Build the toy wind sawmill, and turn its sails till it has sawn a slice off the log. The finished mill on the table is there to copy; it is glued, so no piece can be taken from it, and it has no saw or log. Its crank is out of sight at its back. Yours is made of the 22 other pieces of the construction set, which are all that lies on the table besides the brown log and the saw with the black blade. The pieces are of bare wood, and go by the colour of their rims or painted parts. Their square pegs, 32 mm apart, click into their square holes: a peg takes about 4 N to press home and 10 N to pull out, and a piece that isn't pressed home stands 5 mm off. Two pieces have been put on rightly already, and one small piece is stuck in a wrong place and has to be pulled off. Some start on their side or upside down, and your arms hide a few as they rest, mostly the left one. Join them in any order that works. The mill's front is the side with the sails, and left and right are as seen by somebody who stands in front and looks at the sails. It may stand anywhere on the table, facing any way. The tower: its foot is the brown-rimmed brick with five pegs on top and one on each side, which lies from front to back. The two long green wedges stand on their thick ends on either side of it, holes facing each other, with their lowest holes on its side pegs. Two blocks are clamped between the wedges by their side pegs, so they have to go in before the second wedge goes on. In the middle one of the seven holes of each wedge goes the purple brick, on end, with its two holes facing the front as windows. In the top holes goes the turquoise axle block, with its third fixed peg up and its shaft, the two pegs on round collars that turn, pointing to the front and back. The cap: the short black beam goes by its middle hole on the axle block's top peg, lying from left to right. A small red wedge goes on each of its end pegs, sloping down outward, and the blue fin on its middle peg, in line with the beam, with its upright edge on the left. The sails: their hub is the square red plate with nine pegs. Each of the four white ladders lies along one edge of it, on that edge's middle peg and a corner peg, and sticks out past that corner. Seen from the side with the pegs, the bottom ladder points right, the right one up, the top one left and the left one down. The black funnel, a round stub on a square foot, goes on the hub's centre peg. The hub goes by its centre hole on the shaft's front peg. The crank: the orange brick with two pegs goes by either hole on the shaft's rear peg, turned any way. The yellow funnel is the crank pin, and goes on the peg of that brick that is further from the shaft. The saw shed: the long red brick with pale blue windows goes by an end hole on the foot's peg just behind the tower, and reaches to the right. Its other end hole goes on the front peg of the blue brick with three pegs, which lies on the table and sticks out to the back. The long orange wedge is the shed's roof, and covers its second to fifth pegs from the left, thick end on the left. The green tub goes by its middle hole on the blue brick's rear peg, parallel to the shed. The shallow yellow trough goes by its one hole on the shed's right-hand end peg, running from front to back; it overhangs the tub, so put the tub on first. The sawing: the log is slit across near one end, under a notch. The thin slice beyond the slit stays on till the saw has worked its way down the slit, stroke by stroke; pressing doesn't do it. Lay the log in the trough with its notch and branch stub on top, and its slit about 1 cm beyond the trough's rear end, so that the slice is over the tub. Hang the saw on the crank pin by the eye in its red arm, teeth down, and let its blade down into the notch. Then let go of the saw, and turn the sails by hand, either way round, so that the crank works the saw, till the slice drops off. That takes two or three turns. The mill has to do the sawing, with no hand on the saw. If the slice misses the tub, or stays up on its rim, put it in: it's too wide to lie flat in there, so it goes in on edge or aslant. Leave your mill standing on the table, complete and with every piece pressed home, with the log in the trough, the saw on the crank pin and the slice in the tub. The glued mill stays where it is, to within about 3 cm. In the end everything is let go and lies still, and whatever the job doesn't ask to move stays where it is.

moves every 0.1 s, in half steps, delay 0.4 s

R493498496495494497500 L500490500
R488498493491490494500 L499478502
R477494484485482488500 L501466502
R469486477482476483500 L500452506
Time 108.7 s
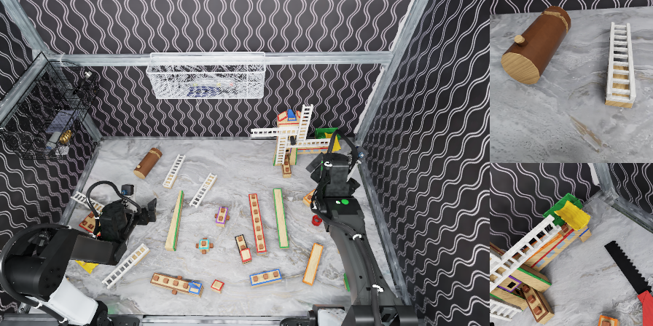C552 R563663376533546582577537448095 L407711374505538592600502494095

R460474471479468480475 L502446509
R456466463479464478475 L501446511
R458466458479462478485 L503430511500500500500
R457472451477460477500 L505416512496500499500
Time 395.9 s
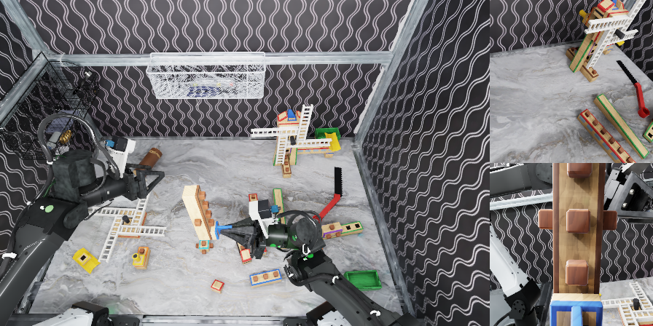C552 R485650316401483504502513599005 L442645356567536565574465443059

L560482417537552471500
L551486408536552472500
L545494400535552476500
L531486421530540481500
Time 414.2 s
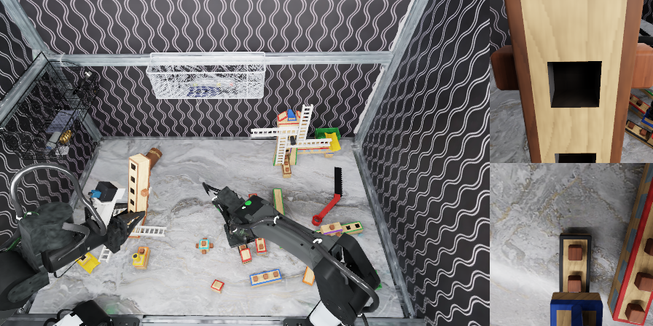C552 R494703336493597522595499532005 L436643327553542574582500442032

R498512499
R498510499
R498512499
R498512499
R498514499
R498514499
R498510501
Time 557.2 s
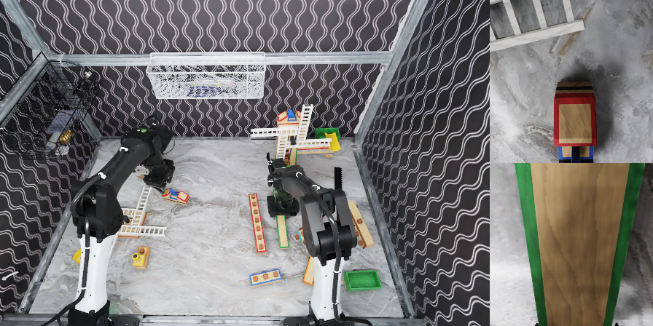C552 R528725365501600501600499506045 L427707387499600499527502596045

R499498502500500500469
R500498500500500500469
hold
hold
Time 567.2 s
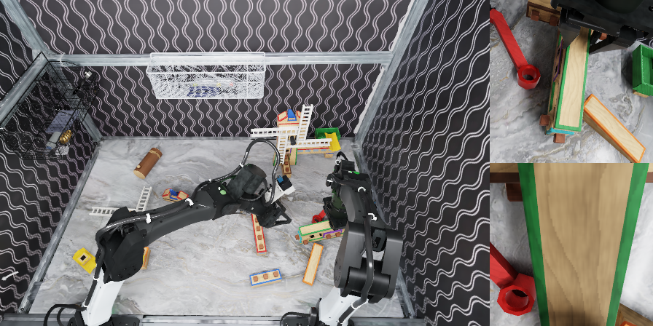C552 R571707351510599501518499402032 L529688347582557501524467409045

R500506500
R500506500
R502508501
R502510501
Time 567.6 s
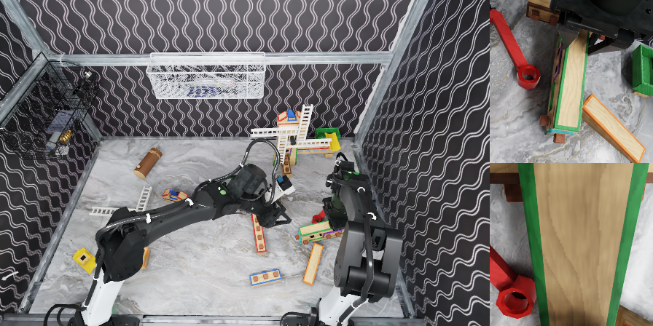C552 R571708351510599501518499402032 L529688347582557501524467409045

R502512501
R502514501
R502514499
R501514498
R501514498
R501514498
R501514498
R501514498
R501514498
R501514496
R501514496
R501514498
R501514498
R502512499
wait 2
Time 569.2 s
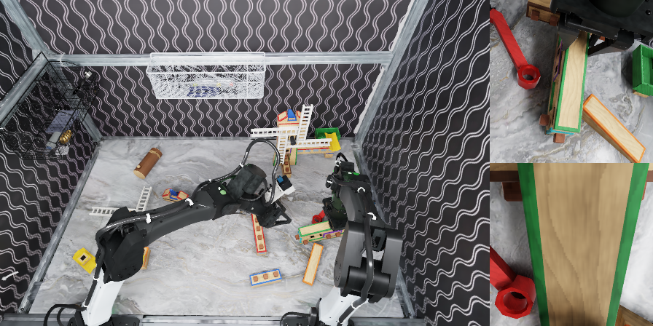C552 R570708351510600501519500402032 L529688347582557501524467409045

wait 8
R501504496
R501508496498500501490
R502510494
R500512492496500501490
R501514490494500500490
R499516487493500502490
R499518487491500502490
R499522487491500502490
R500524485491500502490
R498524483491500502490
R498524483489500501490
R497524481489500503490
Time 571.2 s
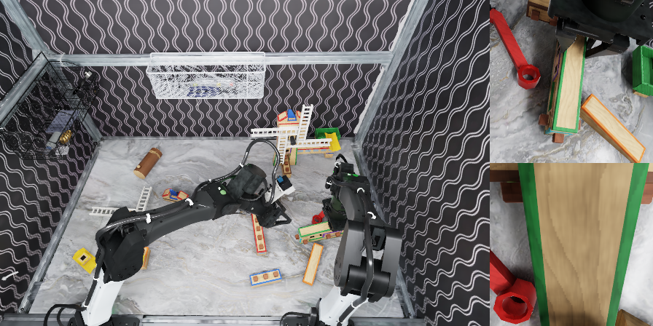C552 R571710352510600502519500402032 L529688347582557501524467409045

R497522481489500503490
R497522481489500503490
R497522481489500503490
R497522481489500503490
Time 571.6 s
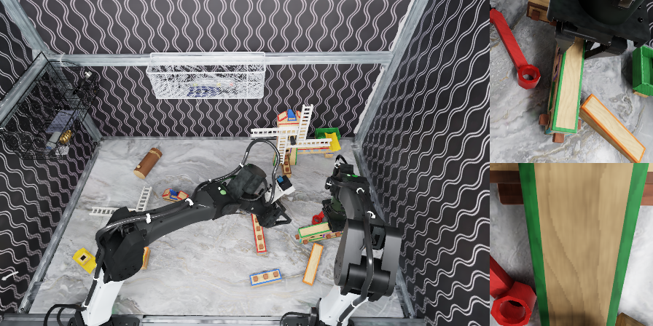C552 R571711352510599501519499402032 L529688347582557501524467409045

R497522481489500503490
R497522481489500503490
R497522481489500503490
R497522481489500503490
R497522481489500503490
R497522481489500503490
R497522481489500503490
R497522481489500503490
R497522481489500503490
R498518485491500502490
R499512489494500500490
R500508494496500501490
R501502498498500499490
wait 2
R501502498498500499514
R501502498498500499514
R501502498498500499513
R498492499
R499484504
R499484504
R498478501
R498474501
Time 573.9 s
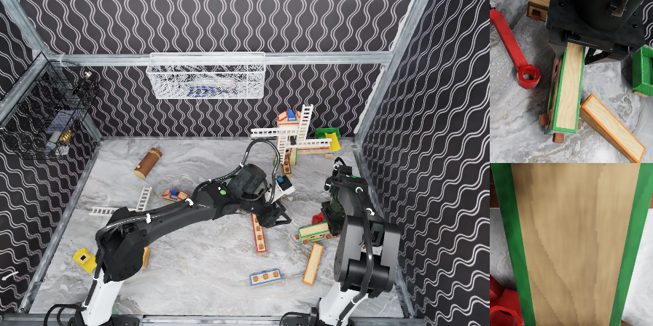C552 R571713351510599498519497402044 L529688347582557501524467409045

R498468501
R498468501
R497466503
R497464503
R495464503
R495464503
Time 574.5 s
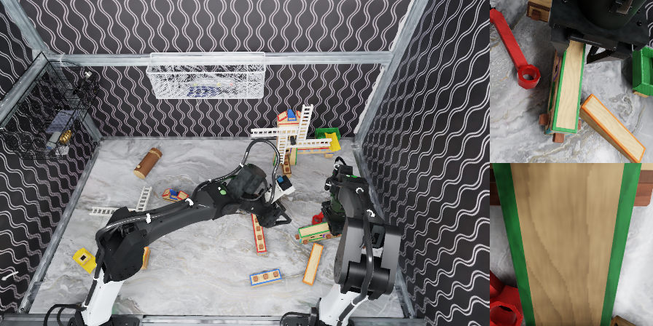C552 R571712350510599499519497402044 L529688347582557501524467409045

R495466503
R495466503
R494466500
R494466498
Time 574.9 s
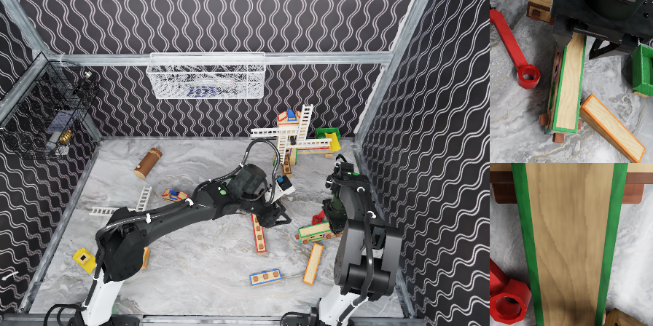C552 R571709351510599499519497402044 L529688347582557501524467409045

R494458500
R493450504
R494458507
R495470503
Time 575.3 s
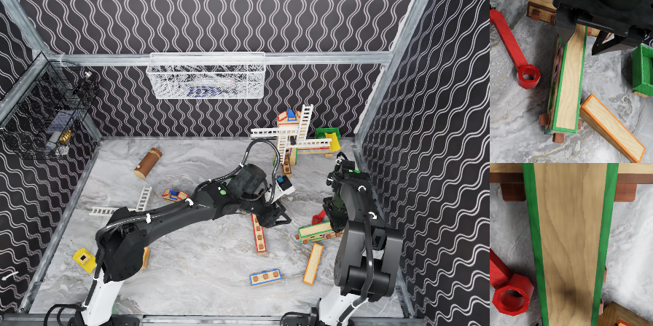C552 R571707351510599499519497402044 L529688347582557501524467409045

R495482497
R495484497
R494484500
R495486503
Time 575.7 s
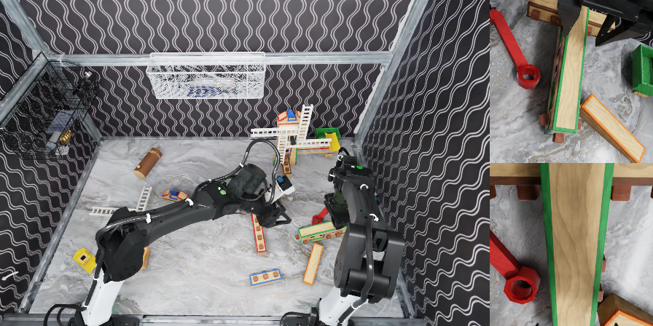C552 R571702351510599500519498402044 L529688347582557501524467409045

R495490503
R497496503
R498500501
hold
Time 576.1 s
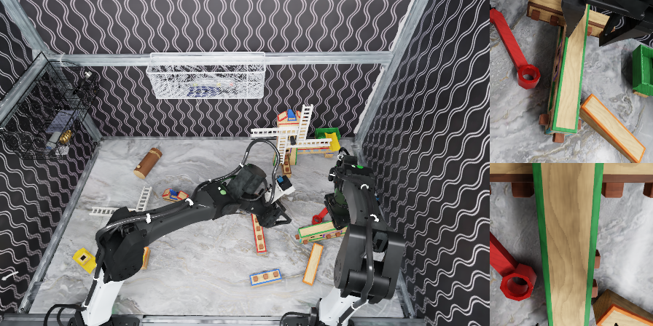C552 R571701350510599499519497402044 L529688347582557501524467409045

hold
R494490500501500498500 L482486512500496500500
R488478499499500496500 L467472524502492499500
R476482496495502488500 L448456534504486499500
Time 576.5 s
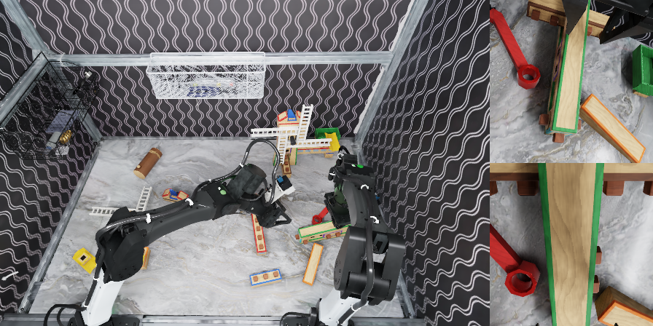C552 R570700351510599500518498402044 L529688347582557501524467409045

R469492492493504480500 L430438543506482500500
R467506485492506475500 L426412544511480497500
R471510484493506471500 L425396540514480493500
R477514479494508469500 L423402533514480493500
R480518476495508465500 L419414530513480497500
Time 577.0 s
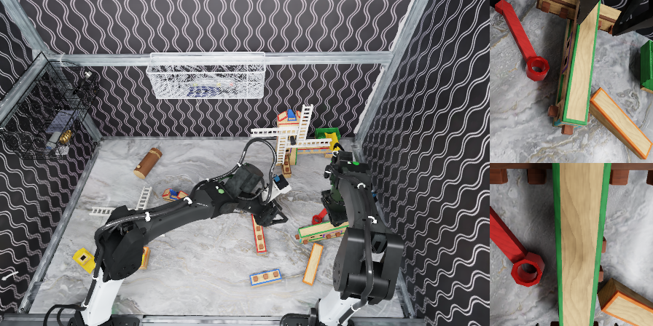C552 R567698352513599500520498402044 L526690349580559503528466410045

R492516477495508474500 L440438521509484498500
R494514478497508472500 L439442521508484500500
R493514480500508471500 L431444519508482500500
R487516478501506467500 L416438521510480501500
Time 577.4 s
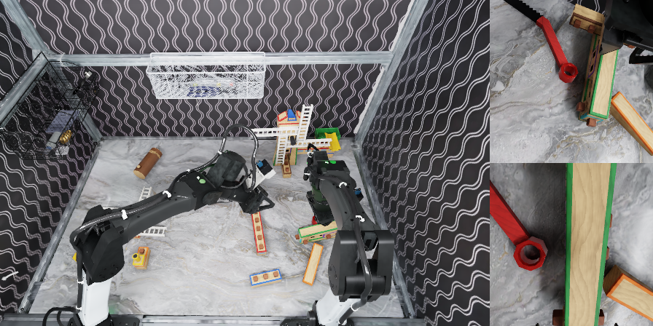C552 R559697352525597500520495402044 L515679356581558514536470412045

R491514479499504473500 L431438517511482499500
R497512481501506473500 L430430514511482497500
R501512482503506472500 L429434510511482499500
R495514480504504470500 L414438512510480501500
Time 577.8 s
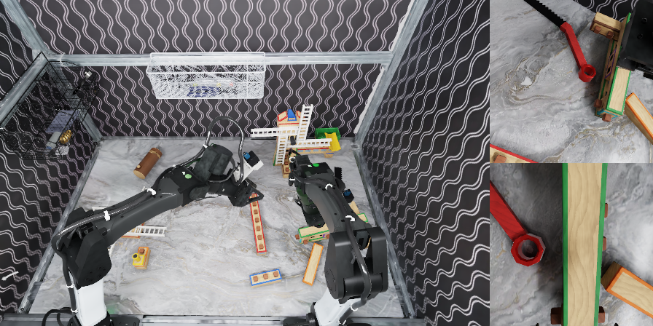C552 R555698351536593501519494402044 L506674360578558521544473414045

R497514481500502475500 L429446510508482500500
R506518485502502478500 L426446507511482499500
R514522485502502478500 L423448502511482499500
R512526485502500478500 L410448503510478501500
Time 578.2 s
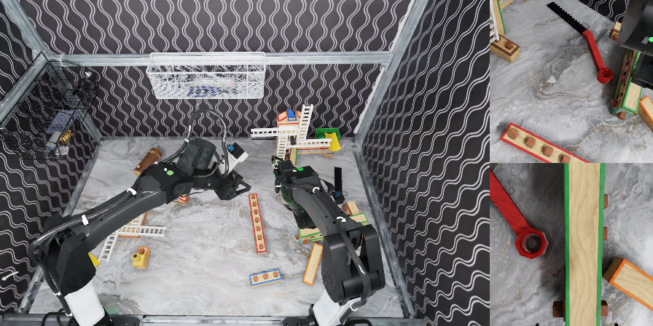C552 R551698350545589505518497402044 L497668363576558530551476418045

R508522492503500482500 L429448504511482499500
R517524498502500486500 L428446499511482499500
R525530500499502489500 L423452494510480501500
R532538498496502491500 L408456494510478503500
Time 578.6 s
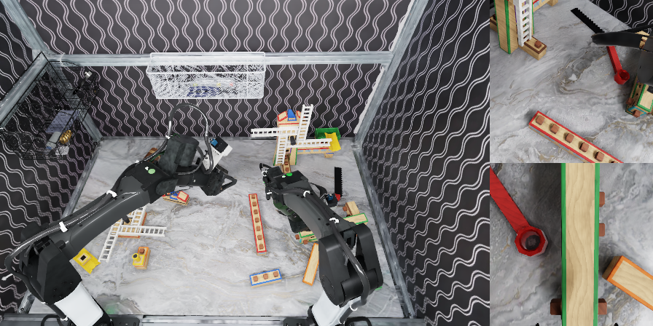C552 R549698349551585508518499402044 L488663365573557537557478421045

R526532497496500491500 L424458496508480500500
R524526496496500493500 L425456492510480501500
R518520496496498493500 L421462487510480501500
R518516496494498492500 L407464483508476502500
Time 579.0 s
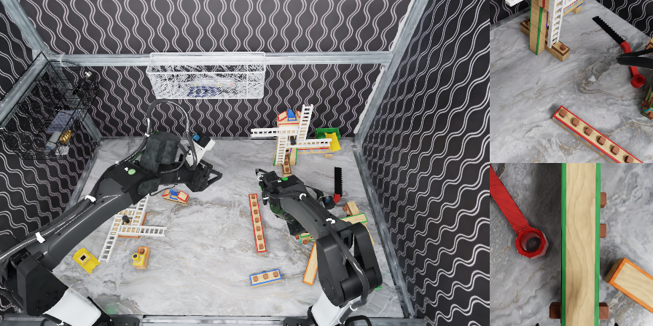C552 R548700348555583511519501402044 L476657366568556547566481427045

R518516494494500492500 L425464486508480502500
R519514493492500492500 L426460482510480501500
R514514493494500492500 L423468479510478503500
R510512494495498495500 L405472477508474502500
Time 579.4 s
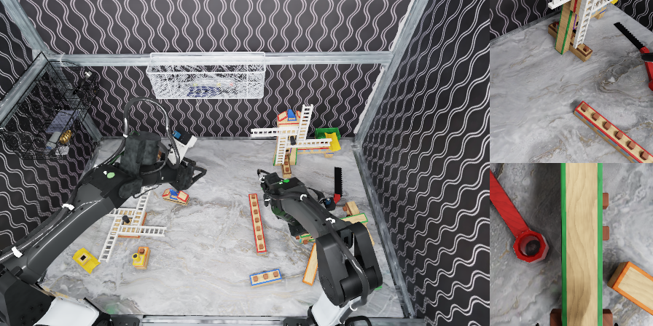C552 R549702349555583511518502402044 L467654366564555554572484432045

R505508497 L427472480508480502500
L428470475510480503500
L425478470510478503500
L408482465507472504500
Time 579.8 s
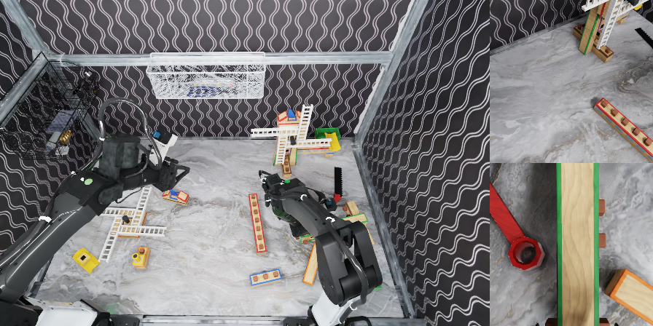C552 R551703348557581510518500402044 L454650364556554563579487441045

L427480472508478502500
L430476469510478503500
L427486464508476502500
L412492458507472504500
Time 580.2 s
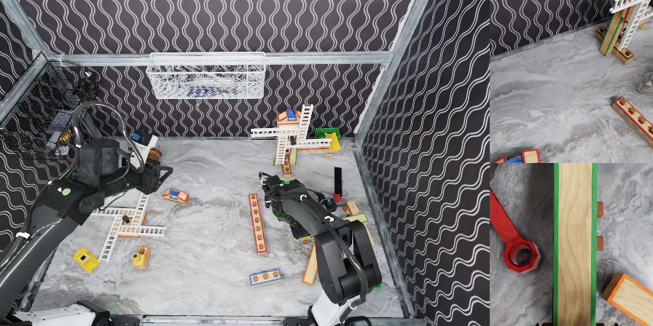C552 R552704348558581510519498402044 L443647361548552570585490449045

L431488465508476502500
L432486461510476503500
L430494459507474504500
L420500452507470504500
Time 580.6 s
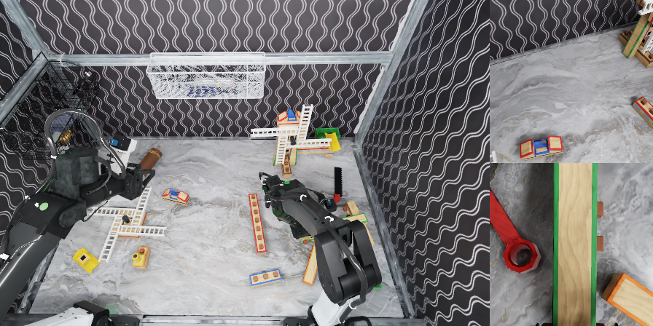C552 R552704348558581510519498402044 L432645357540550577591493458045

L438496461505478503500
L446496463505480503500
L452500469505482503500
L453506467503482503500
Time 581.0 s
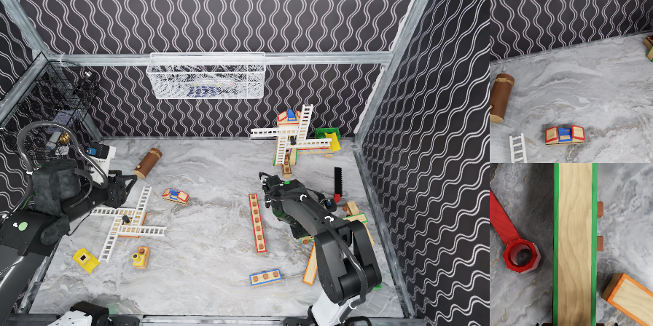C552 R552704348558581510519498402044 L422644352529548583595495469045

L457504466505482503500
L468496473505486503500
L473498478503488503500
L476500483504488501500
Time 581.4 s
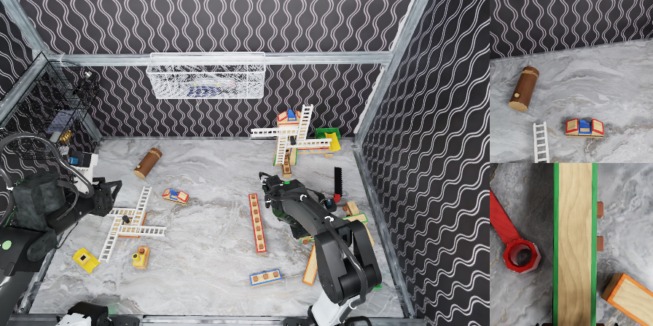C552 R552704348558581510519498402044 L414644347520546586598497479045

L476502483504488501500
L476502481504490501500
L476498481504490501500
L477496479504490501500
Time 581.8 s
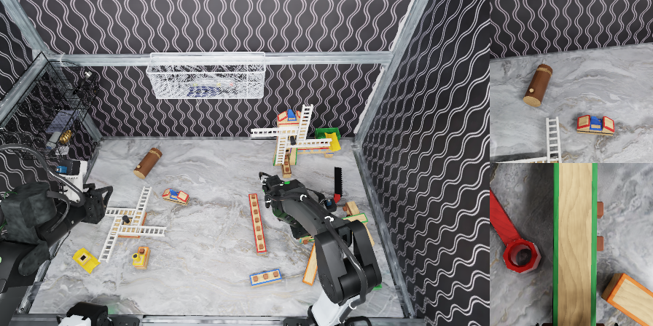C552 R552704348558581510519498402044 L410643343515544589599499484045

L484498483504492501500
L487500486504494501500
L490498491
L492498492
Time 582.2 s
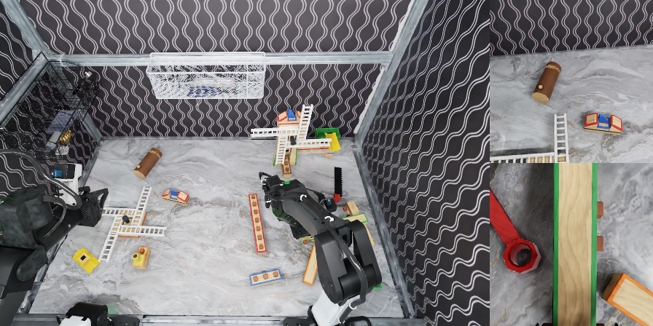C552 R552704348558581510519498402044 L407644342511543589599499488045

L491494494
L491494494
L493494494
L497496497
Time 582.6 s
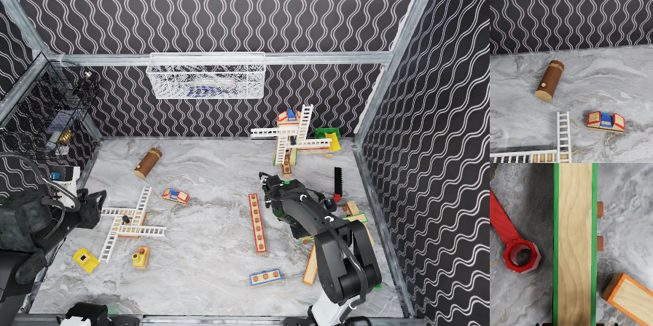C552 R552704348558581510519498402044 L406645340510543590599499489045

hold
hold
hold
hold
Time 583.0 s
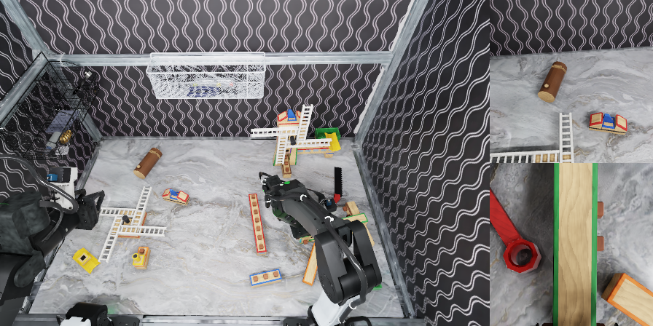C552 R552704348558581510519499402044 L405644340508542590600500491045

R502504501
R506510502
R509514505
R509518505
R510522501
R511526499
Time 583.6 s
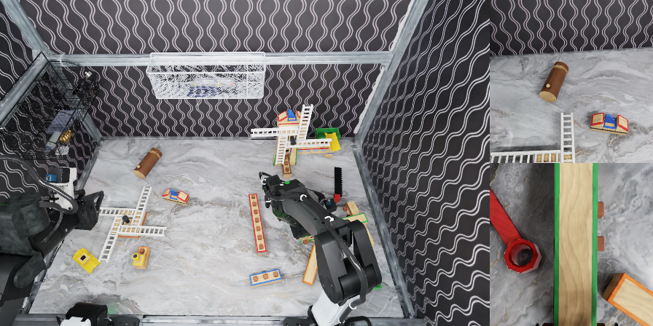C552 R552704348558581510519499402044 L405644340508542590600500492045

R514528495
R514530493
R514530493
R514530493
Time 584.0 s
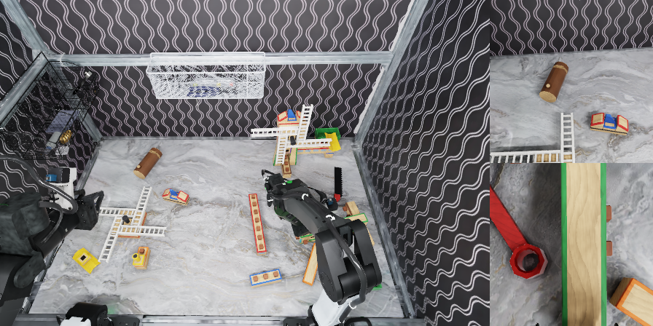C552 R553705350557581511518501402044 L405644340508542590600500492045

R514530495
R514528495
R516530496
R516532494
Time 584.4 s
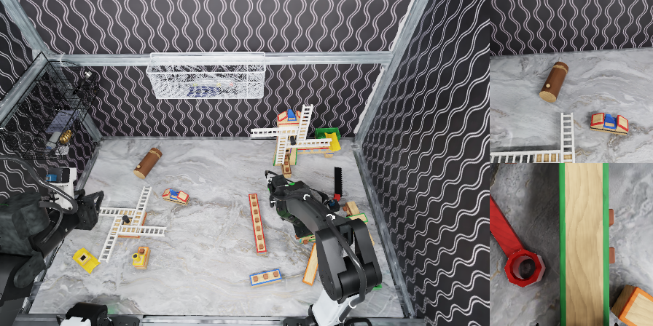C552 R555707350557581511518500402044 L405644340508542590600500492045

R519534493
R516532494
R512526495
R510522494
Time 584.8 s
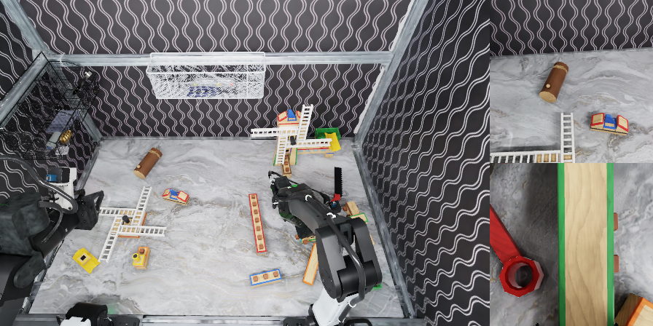C552 R557710350557581510518500402044 L405644340508542590600500492045

R510522494
R513524491
R513526491
R513524491
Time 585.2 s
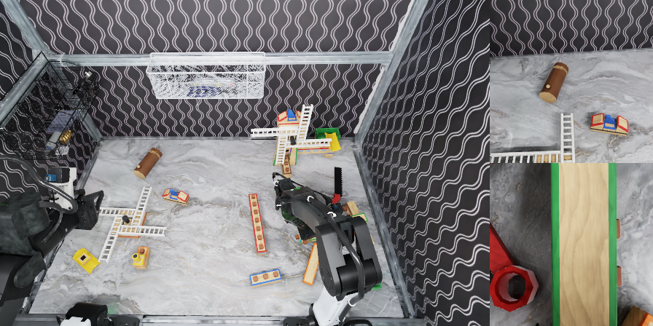C552 R559713350557581510518500402044 L405644340508542591600500492045

R510522492
R508518492
R505516491
R505514489
